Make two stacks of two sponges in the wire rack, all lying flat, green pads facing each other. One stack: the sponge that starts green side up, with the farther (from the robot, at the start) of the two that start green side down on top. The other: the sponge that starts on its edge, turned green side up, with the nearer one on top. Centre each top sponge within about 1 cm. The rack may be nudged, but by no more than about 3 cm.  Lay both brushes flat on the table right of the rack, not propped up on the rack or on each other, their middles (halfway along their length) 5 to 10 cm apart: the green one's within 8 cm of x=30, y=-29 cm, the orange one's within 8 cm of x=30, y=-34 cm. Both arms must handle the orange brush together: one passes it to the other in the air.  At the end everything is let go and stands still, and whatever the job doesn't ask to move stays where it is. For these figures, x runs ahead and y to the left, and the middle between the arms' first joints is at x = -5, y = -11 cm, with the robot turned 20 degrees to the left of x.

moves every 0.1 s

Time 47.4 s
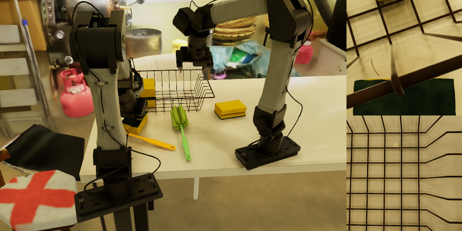C532 R522604490494587549600502508081 L468637458513585552597500476054

R539497488500497499500 L505472501503500500490
R529499489 L506466503505500500490
R531500488 L511458503507500500490
R537501486499497499500 L516456499506499500490
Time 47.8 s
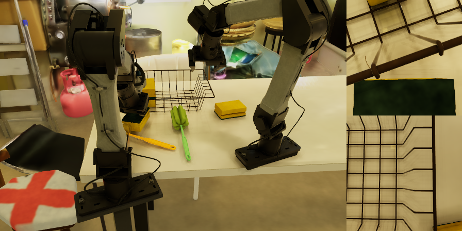C532 R530602488494587550600502509081 L470632456513585551597499476054

R543501484 L513465500505499500490
R543500484500497499500 L505475506506498500490
R542501483499496498500 L499485506504498500490
R541503483499496498500 L498489504503499500490
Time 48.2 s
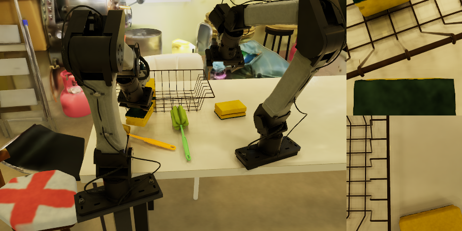C532 R547601485496586551600501506081 L473626455514584552597499476054

R540503483499495498500 L499488504503499500490
R538503483499495499500 L499488504503499500490
R524504486498494499500 L499489504503499500490
R519505487498494499500 L499492503
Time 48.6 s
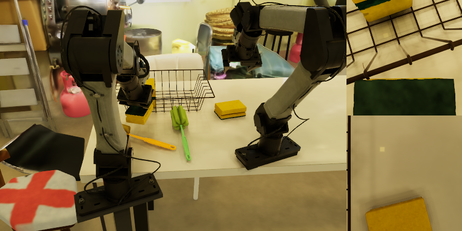C532 R560599482498585552600499506081 L473624456513583554597500477054

R518507487498494500500 L499496501
R520507487498495500500
R515505489498495500500
R510506490498495500500
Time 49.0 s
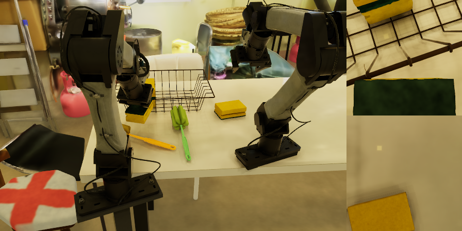C532 R567599480499586552600498506081 L473623456513583554597500477054

R508506490498495501500
R507506490499496501500
R506506491499496501500
R505506491498496501500
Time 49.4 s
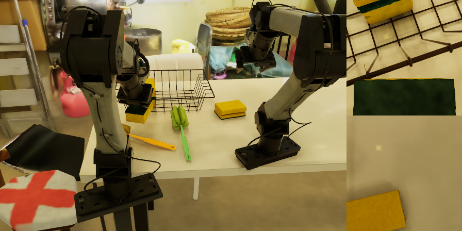C532 R570599479499585552600497507081 L473623456513583554597500477054

R505507492498496501500
R505506492499496501500
R502506493499497501500
R499506493499497502500
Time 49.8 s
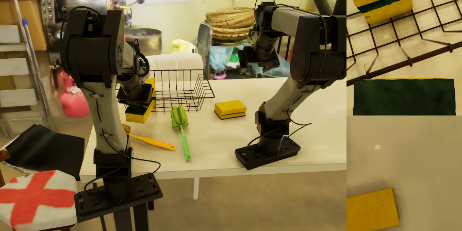C532 R572599478499585552600497508081 L473623456513583554597500477054

R498507493498497502500
R498507493498498502500
R498506494498498502500
R498506494498498502500
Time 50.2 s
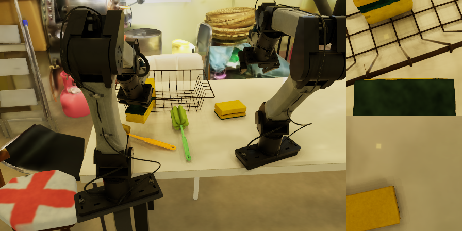C532 R572599478498586551600497508081 L473623456513583554597500477054

R498505496
R498503497
R499501498
hold
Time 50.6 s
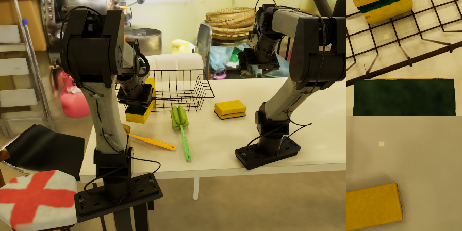C532 R572600477496586550599499510081 L473623456513583554597500477054

hold
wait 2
L500491500
L500483500
L501469503
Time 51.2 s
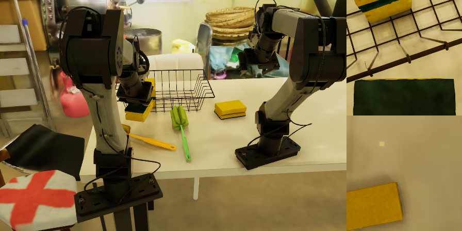C532 R572600477496586550599499510081 L473620455513584553597500477054

L501462505
L503459508
L505459510
L511466516501497500490
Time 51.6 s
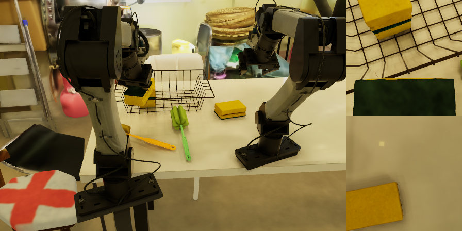C532 R572600477496586550599499510081 L474605458513583555597500477054

L516473522501495500490
L521490529499493500490
L521506531496491500490
L521516532495490500490
